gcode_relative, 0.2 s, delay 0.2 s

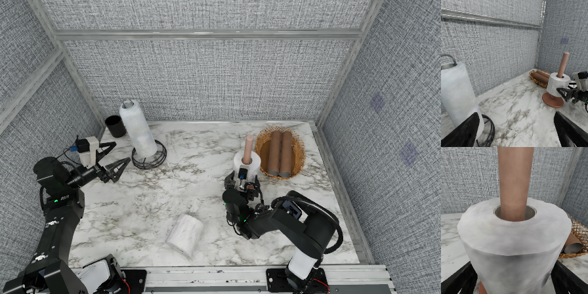R 339 -146 129, 96 -26 -12, -26 -96 4, 84. L 318 273 308, 70 -71 -1, -71 -70 2, 90. Camera -120 -50 882, 62 0 -78, -1 -100 0

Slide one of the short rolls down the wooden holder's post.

T1 G91 G1 X-0.3 Y-0.7 Z-8.0 A-0.2 B0.4 C0.0 S73.3
T2 G91 G1 X0.0 Y0.0 Z0.0 A0.0 B0.0 C0.0 S91.0
